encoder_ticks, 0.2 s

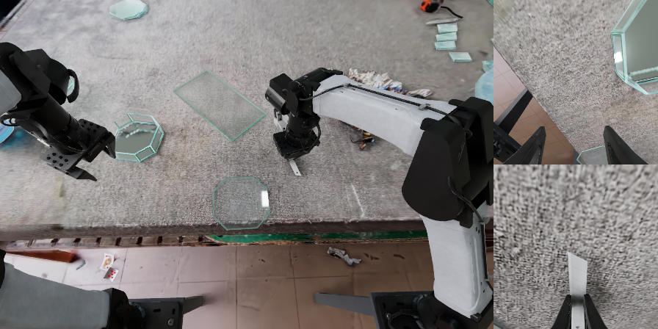R joints 33 135 114 -70 1 17, 378 -64 22, -2 -3 -100, 28 -96 2, 13. L joints 14 99 84 -76 0 -51, 302 385 128, -1 0 -100, 91 -42 -1, 60. Camera 59 73 563, 48 -2 -88, -2 -100 1
2428,3589,3340,1252,2058,2242,13,2208,3177,3006,1184,2049,1465,60

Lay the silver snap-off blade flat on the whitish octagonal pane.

2500,3562,3404,1171,2049,2313,0,2208,3177,3006,1184,2049,1465,60
